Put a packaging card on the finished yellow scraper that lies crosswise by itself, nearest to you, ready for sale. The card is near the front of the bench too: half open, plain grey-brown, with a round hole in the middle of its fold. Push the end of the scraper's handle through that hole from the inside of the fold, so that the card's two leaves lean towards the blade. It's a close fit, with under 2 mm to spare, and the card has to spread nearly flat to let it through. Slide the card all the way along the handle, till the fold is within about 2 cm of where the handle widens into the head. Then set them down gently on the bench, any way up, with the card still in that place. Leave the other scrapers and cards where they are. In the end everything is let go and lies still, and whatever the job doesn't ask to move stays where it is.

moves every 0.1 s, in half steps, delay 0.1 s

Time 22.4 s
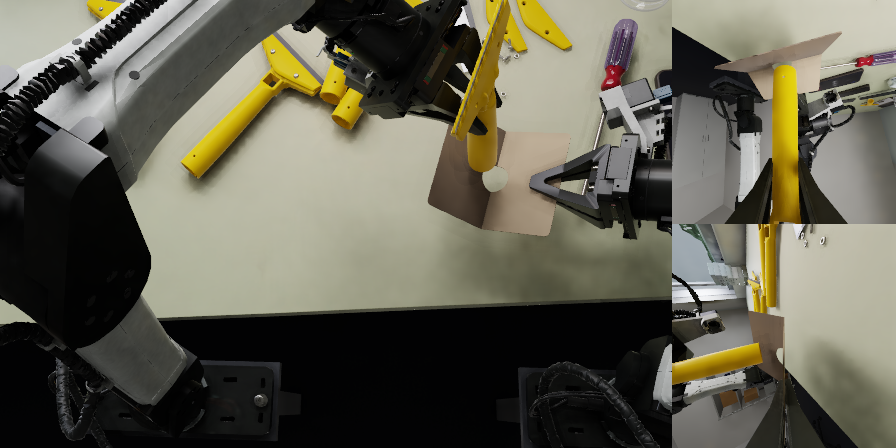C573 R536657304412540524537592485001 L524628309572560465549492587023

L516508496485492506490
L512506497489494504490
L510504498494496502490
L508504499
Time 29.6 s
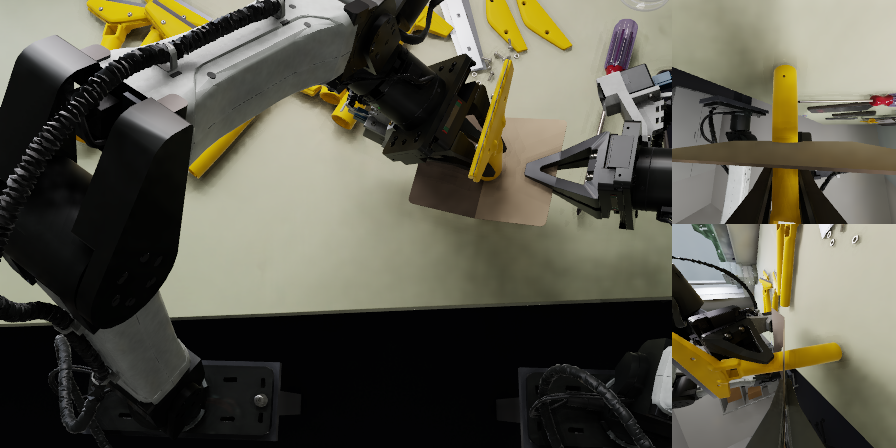C573 R534650305409535524533594487001 L528649307572560464546499589024

L506506500500500500519
L503504503
R501504497 L501504504
R501506497 L499506503
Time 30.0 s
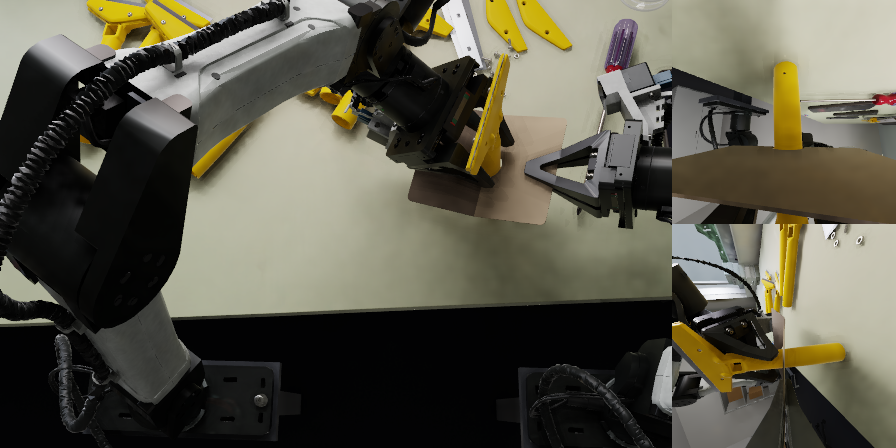C573 R534650305409533525531594488001 L529649307572559464546499589044

R499506498 L492498507
R499504498 L483492511
R501504497 L463474521
R502504499 L443456531501498502500
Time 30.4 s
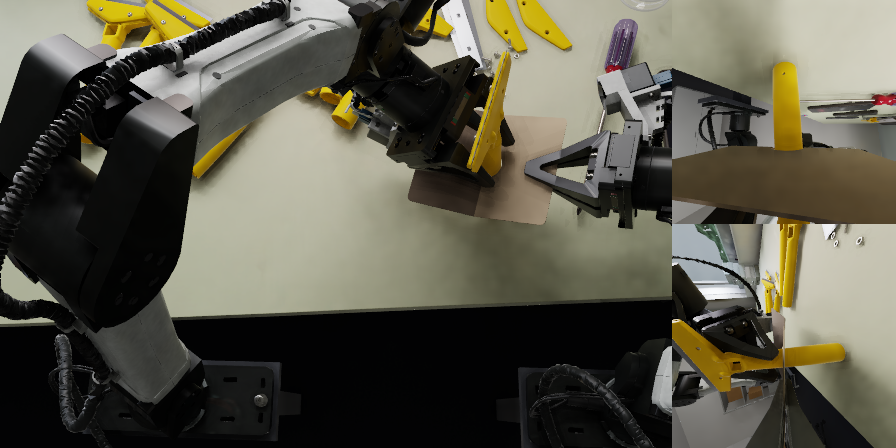C573 R534650305409533525531594488001 L529649307572559464546499589044

R501504497 L449456529
R499498498 L444446526500496500500
R497490499 L438442518498498501500
R497486499 L439436520498496501500
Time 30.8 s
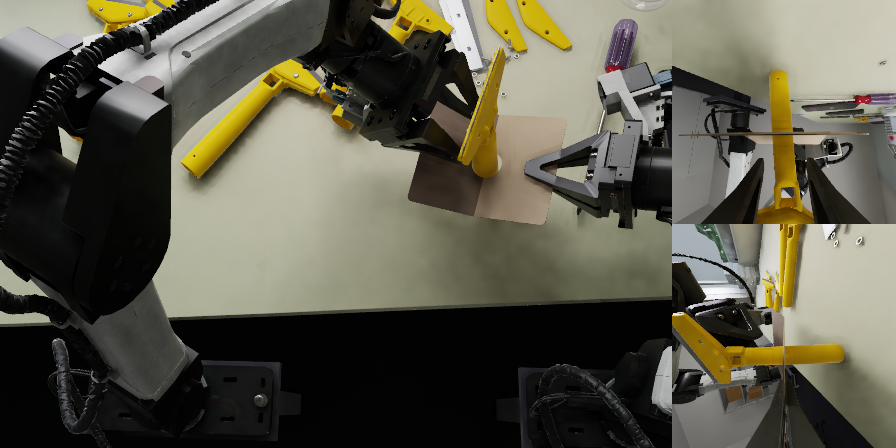C573 R534650305409534525532594489001 L521645313572560466543499590044

R496466500 L429424526502494499500
R494446500497500497499 L424420521499494498500
R492438501 L435428510499496498500
R493442503 L453438501
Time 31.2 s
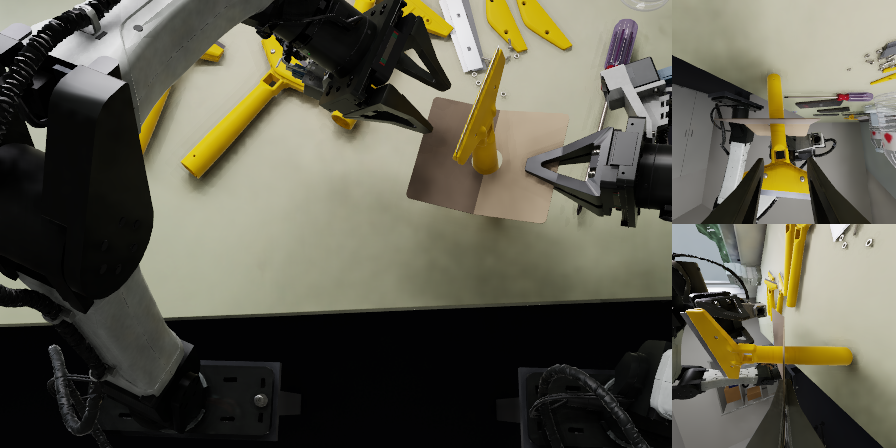C573 R533645305410534526533594490001 L513639319574560469539499592044

R494456502493500498499 L470452488500500500500
R496466500490500497499 L478456487
R496468501492500497499 L478458494
R499472503 L480456497
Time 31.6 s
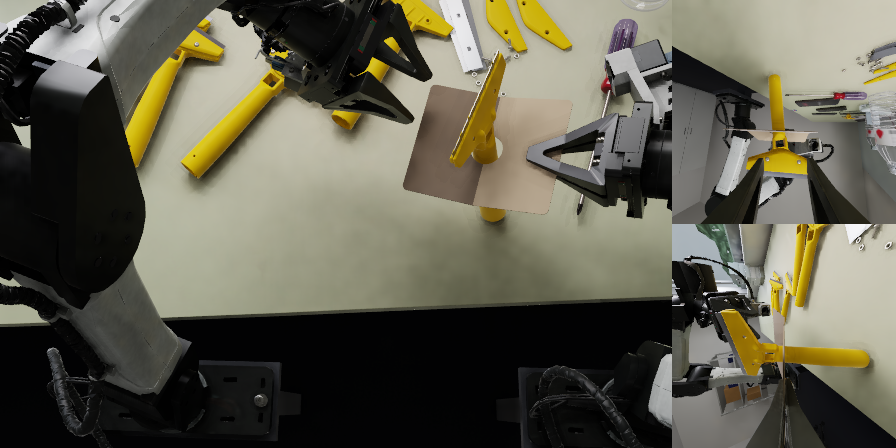C573 R532640305410535526533594490001 L509637319574560469539500592044

R499474503 L484458498
R499474503 L485462495
R497470503 L485464495
R498472505 L487464494
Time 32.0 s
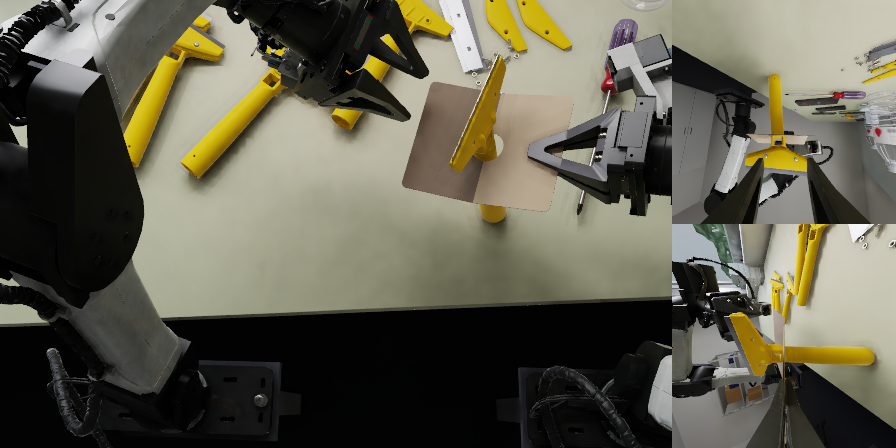C573 R532637305410535526534594489001 L509636319574560469539500592044

R500478504 L485464495
R500484504 L487466494
R500488504 L491472493
R500488506 L495484493
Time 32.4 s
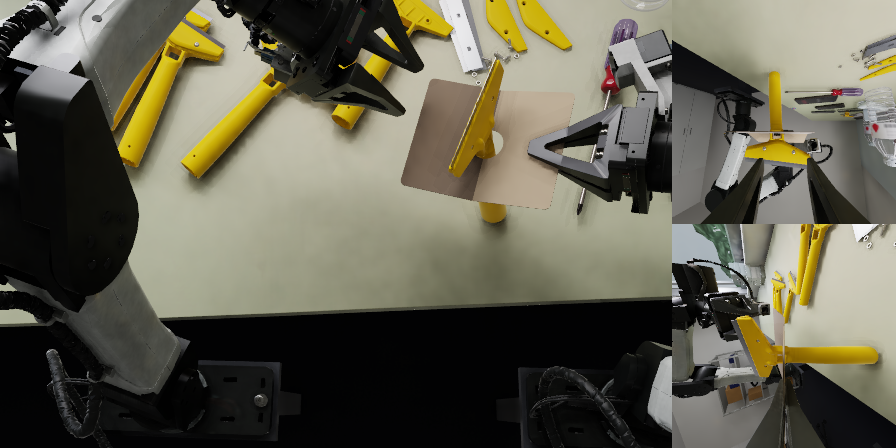C573 R532636305410535526534593488001 L507632319575560470538498592044

R500488506 L499496496
R500488504
R501494502 L501504502
L501504502
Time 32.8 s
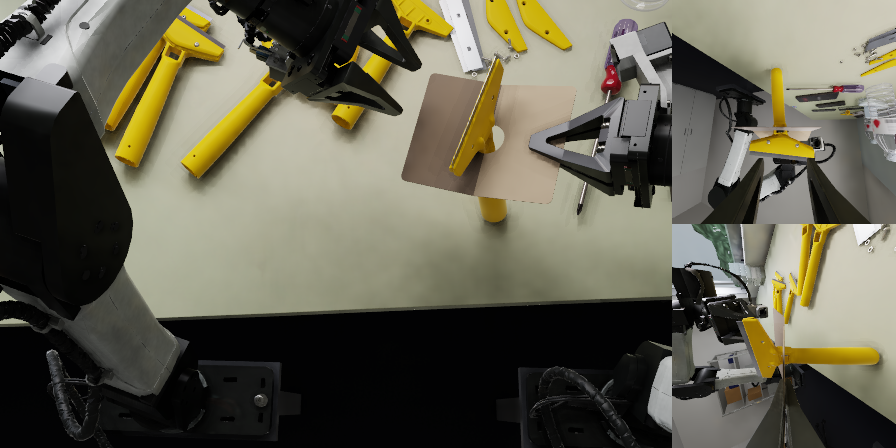C573 R532634305410536526535593489001 L507631319575560470538498592044

L501504502
L501504502
L501504502
L501504502
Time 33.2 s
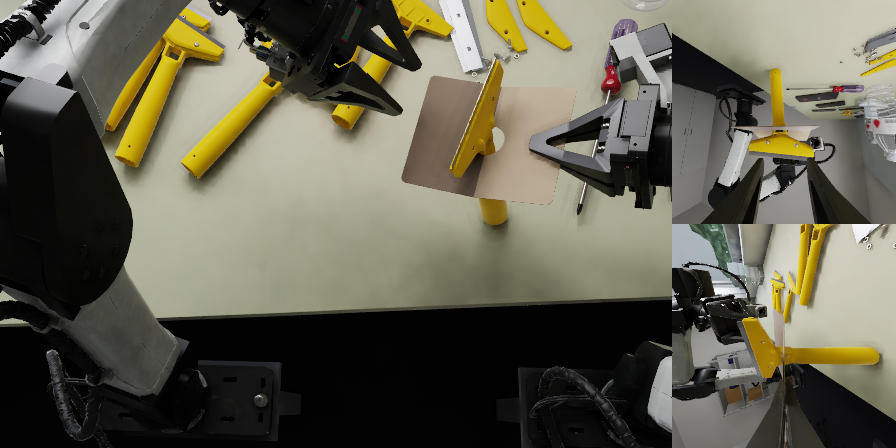C573 R532634305411537525535593488001 L507631319575560470538498592044

L501504502
L501504502
R491500499500498496499 L490504506500496500500
R482500498499494492499 L480502510500492500500
R457504500496490480499 L453502518500482500500
R443506507496486469499 L432500523500476500500
R458506512501492474499 L442500512500480500500
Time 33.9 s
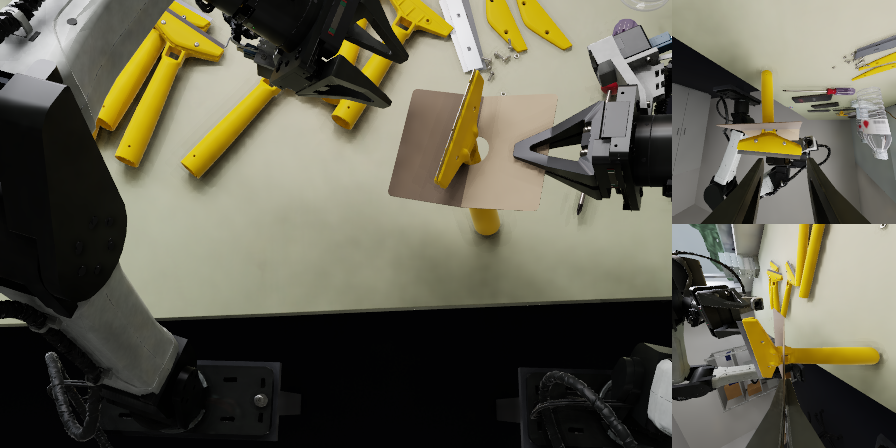C573 R527634303411542518540591487001 L503631321576560474533499594044

R458512525501498470499 L441496508502480499500
R450520532499500466499 L437498503500478500500
R448518531502496467499 L440500500500480500500
R445526535505498464499 L430500502500476500500
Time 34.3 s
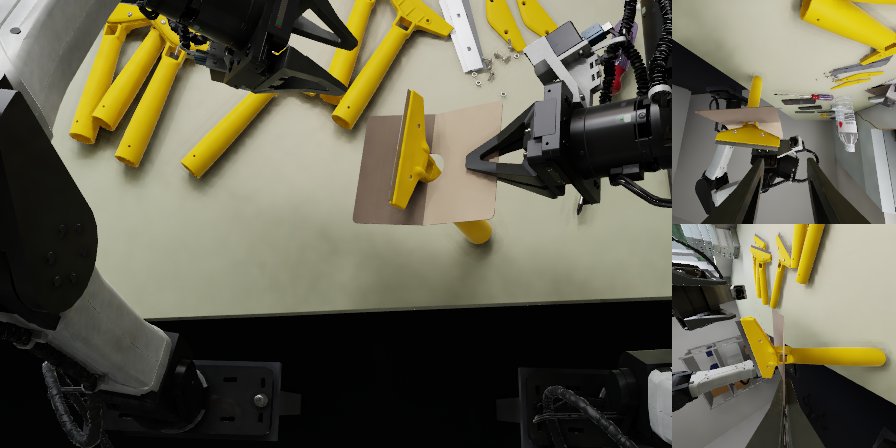C573 R517635301416554506553584488001 L492630325579560485519499598044

R444540539504500462499 L430502497500476500500
R450544537503500464499 L437502493500478500500
R449552533505498464499 L441502491500480500500
R450556532508498460499 L445502487500482500500
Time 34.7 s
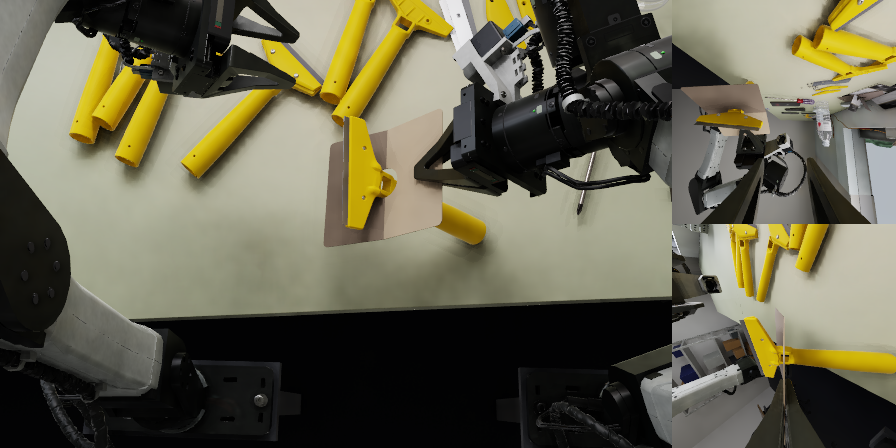C573 R507639301426567498567573492001 L480629327580560497505498600044

R457552532510498466499 L458504486498484501500
R457556528512498465499 L461506483497484499500
R461562526513498463499 L462506480497486499500
R463560527514498458499 L456506481497482499500
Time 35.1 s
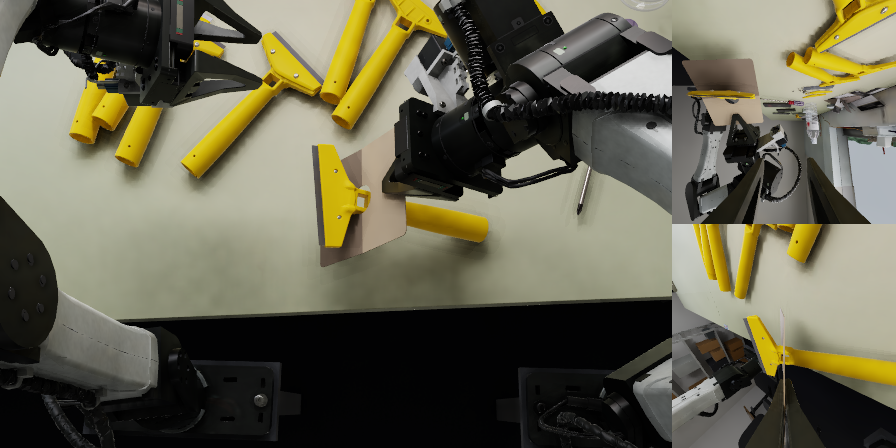C573 R499647300440579493580560496001 L472629327580559506494497600044

R465554527513498456499 L454504482497482499500
R478542530513504452499 L457504478497482499500
R487538527511506446499 L459506477497482499500
R495542519508508439499 L459508473496482500500
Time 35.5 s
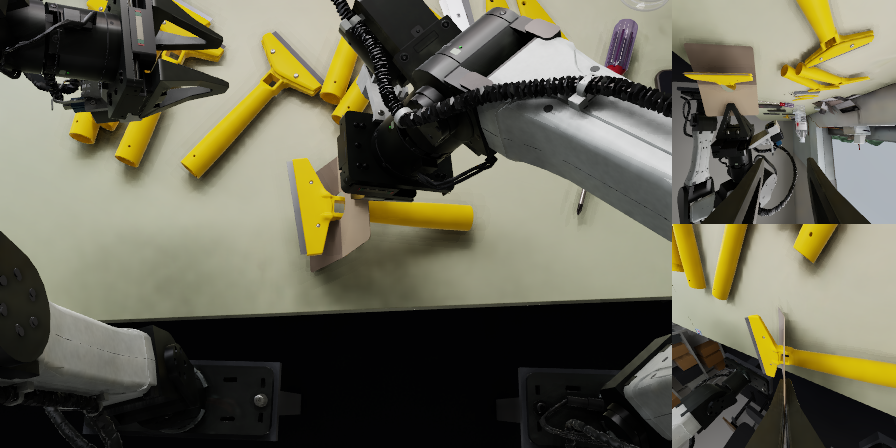C573 R491651301456589493589545504001 L463629327579559516483497598044

R504544516507510435499 L461508472496482500500
R508548510505510431499 L461506472496480500500
R512550508504510429499 L462508468495480498500
R514550508503508432499 L463510467495480498500
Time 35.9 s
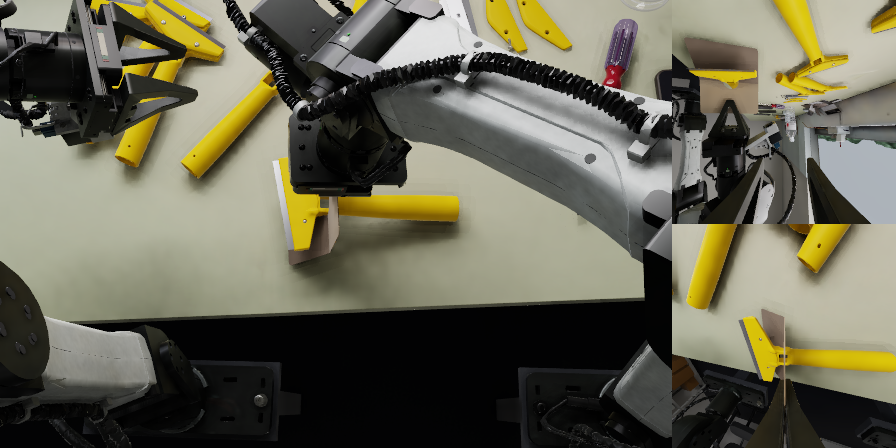C573 R485654302483598496598518504001 L454629325576559527469496595044

R519546505505506436499 L470510469495482498500
R526540505506506444499 L480510471495488498500
R530532505506506450499 L486508475495490498500
R530528505507506457499 L490508476495492498500
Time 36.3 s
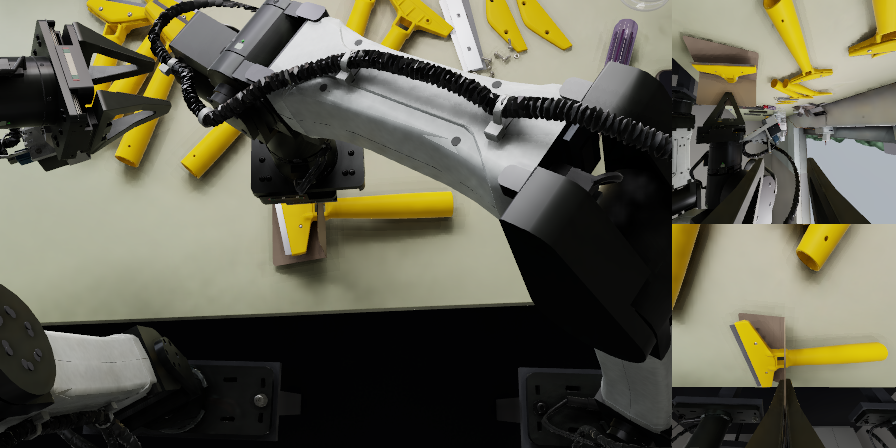C573 R482658302502600496600498504001 L449630323573559533461496592044

R531528507505504459499 L492510475495492498500
R531528507505504459499 L492508475495492498500
R531526507505504464499 L496508478495494498500
R530526505506502465499 L496510480495494498500
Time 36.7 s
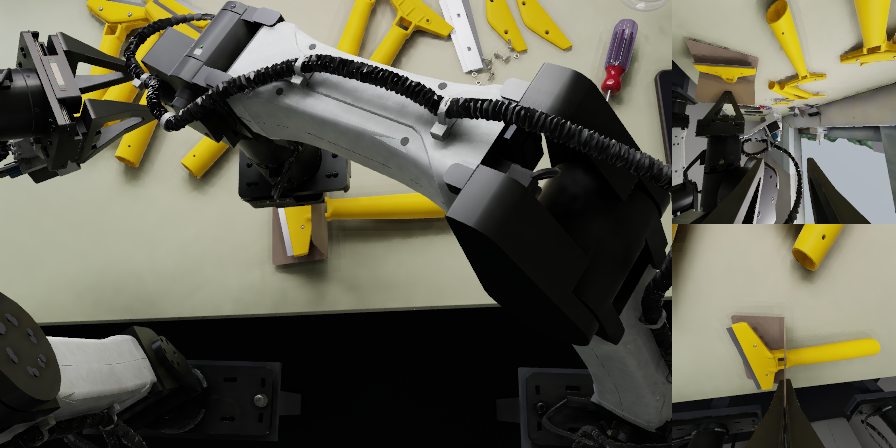C573 R481659302513599496599487503001 L446630321571559537456496590044

R528526506506502465499 L498510479495496498500
R528524506505502470499 L501510480495496498500
R530524505504502473499 L504508483
R532520505504500477499 L509508484
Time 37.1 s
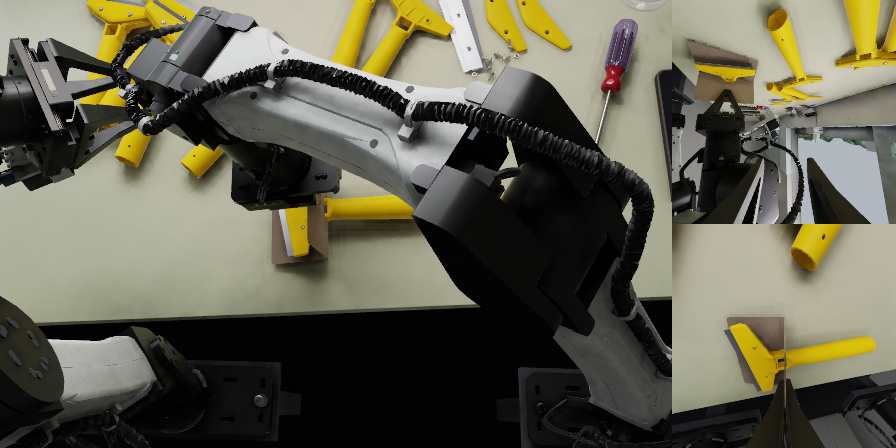C573 R481660302520598497598481502001 L444630321570559539454496588044

R530518505505500479499 L509508484
R530520505505500479499 L507510484
R528520506505500479499 L508510486495500498500
R526518505503500481499 L506508489
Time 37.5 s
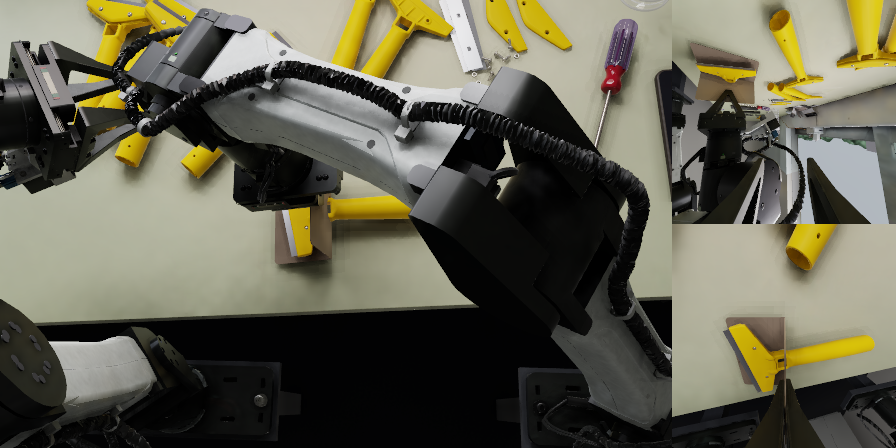C573 R482660302522597497598478502001 L445630320570559539453497588044

R519512505503500486499 L503504492
R515508505501500491499 L502502495
R512506504500502494499
R509506501
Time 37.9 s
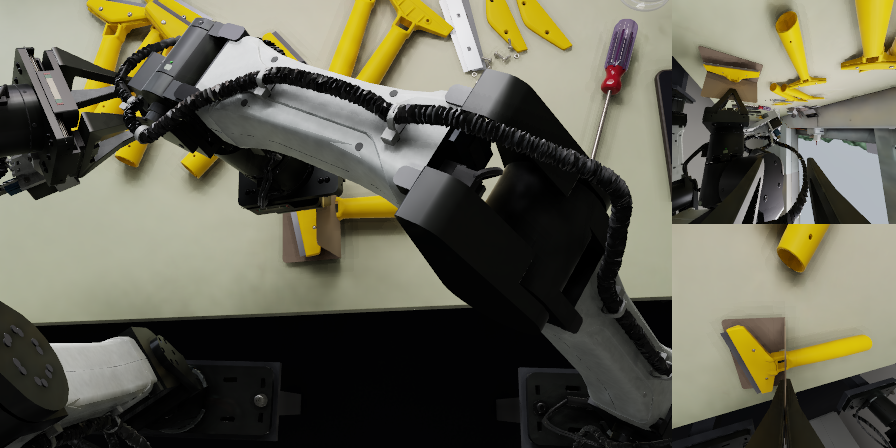C573 R483662303527596499596473503001 L445631319571559539453498588044

R508506499
R506506500
R506504498
R506504498
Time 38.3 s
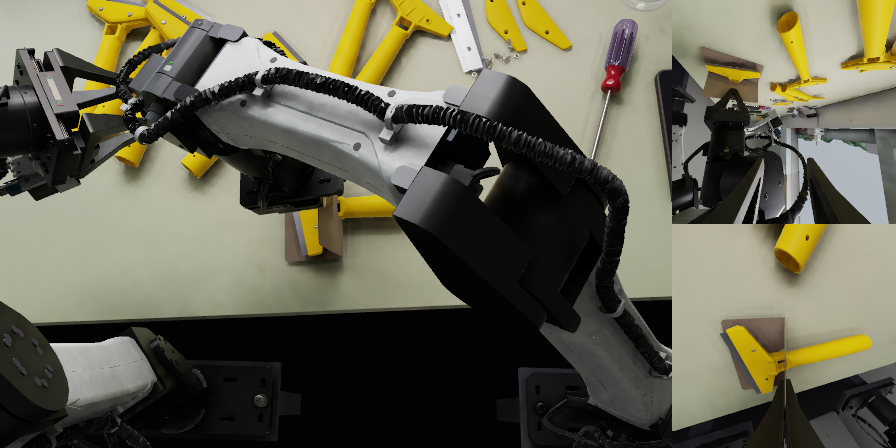C573 R484662303528596499596472502001 L445631319571559538453498588044

R504504499
R504504499
R504504499
R504502499
R504502499
R504502499
R504502499
R504502499
R504502499
R504502499
R503502497
R501502497
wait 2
R501502497500500500531
R501502497500500500531
R496500500501498502521
R483490505505498507500
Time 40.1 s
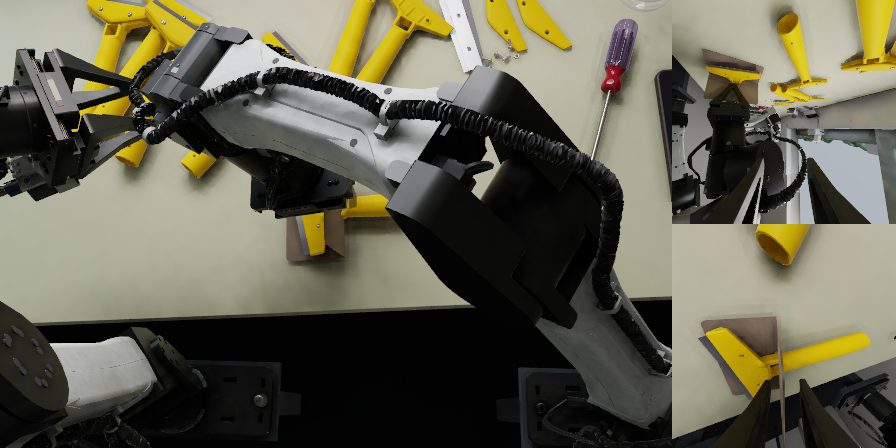C573 R487664302532595496595468502031 L445631319571560538453498589044

R478484504506498510500
R478484504506498509500
R479476506505498513500
R480466508505498517500
R483444505504500526500
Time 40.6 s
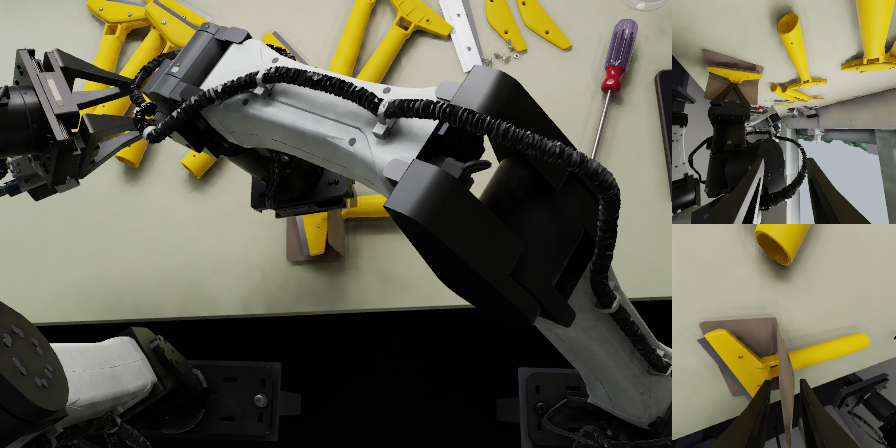C573 R487664302532595496595468502031 L445631319571560538453498589044

R481418505504498537500
R487394505506498547500
R496386506504498554500
R501410504503498546500
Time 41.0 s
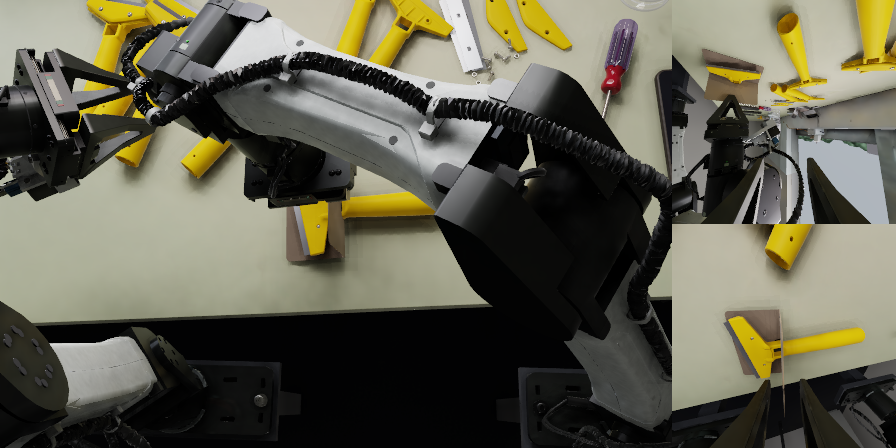C573 R486654302520598497598480501031 L445631319571560538453498589044

R497436503502496538500
R490466502502494527500
R486484501501494519500
R486488503502494516500
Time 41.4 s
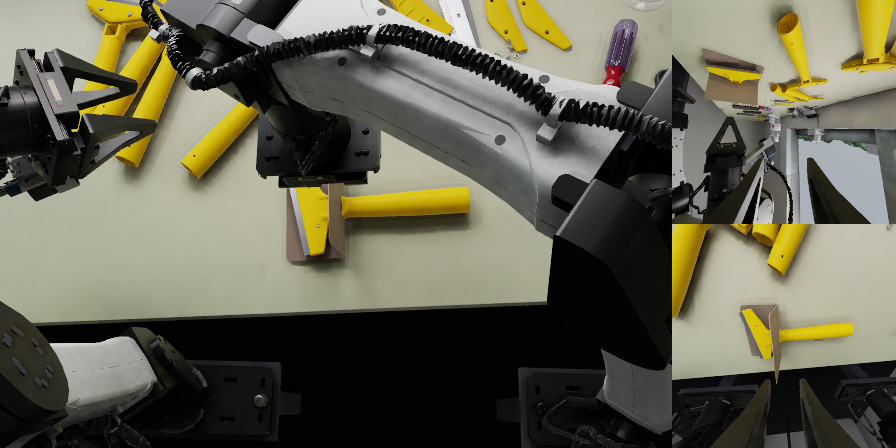C573 R488645302507600497600493500031 L445631319571560538453498589044

R486486508506496515500
R488486509506496515500
R488486509505496513500
R490486508504496511500
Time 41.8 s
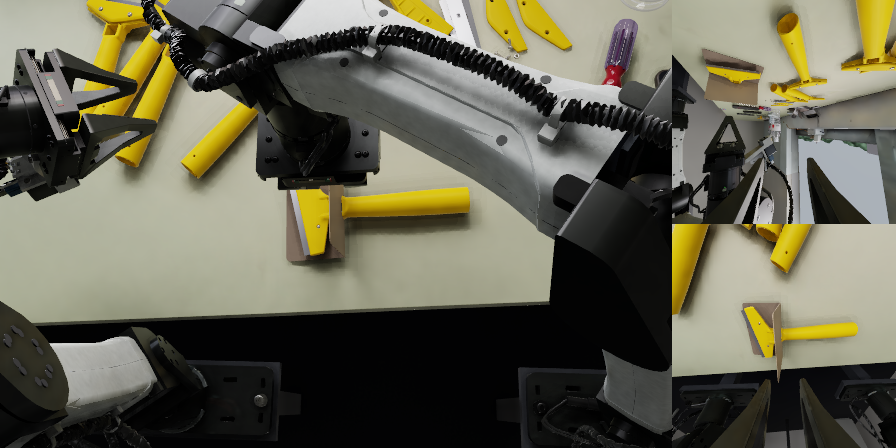C573 R487645302504600496600496501031 L445631319571560538453498589044

R491488506506498509500
R494492502504498505500
R498498501
hold
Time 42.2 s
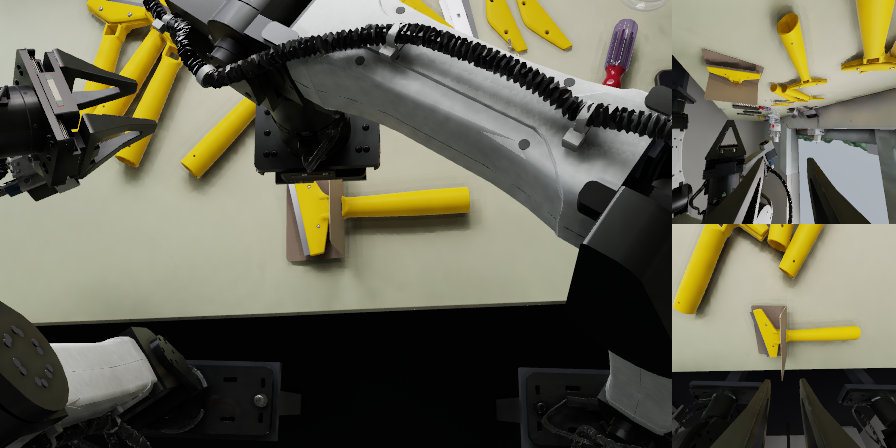C573 R486643303500600499600500502031 L445631319571560538453498589044

hold
hold
hold
hold
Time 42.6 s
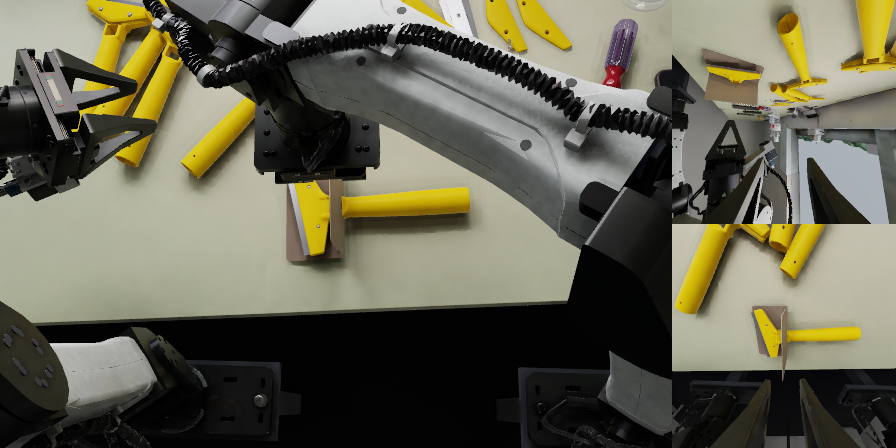C573 R486643303500600499600500502031 L445631319571560538453498589044

hold
hold
hold
hold
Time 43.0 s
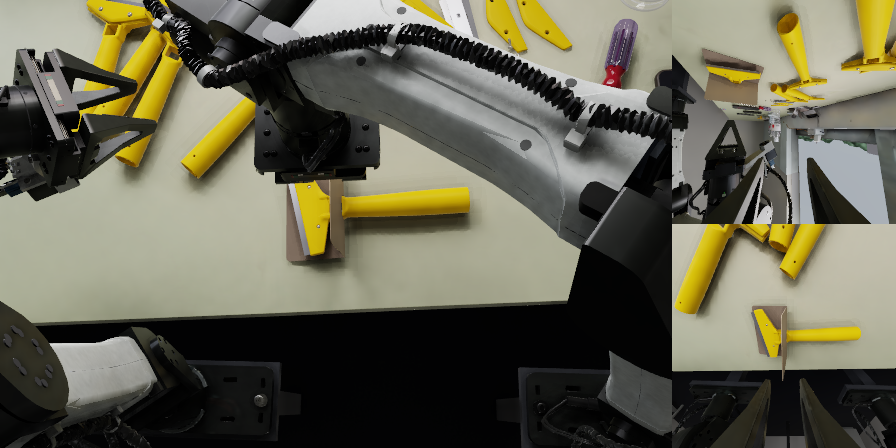C573 R486643303500600499600500502031 L445631319571560538453498589044

hold
hold
hold
hold
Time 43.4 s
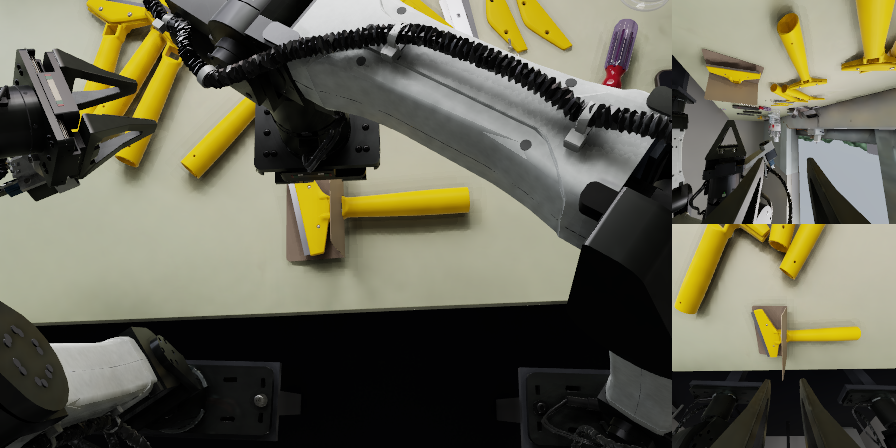C573 R486643303500600499600500502031 L445631319571560538453498589044

done
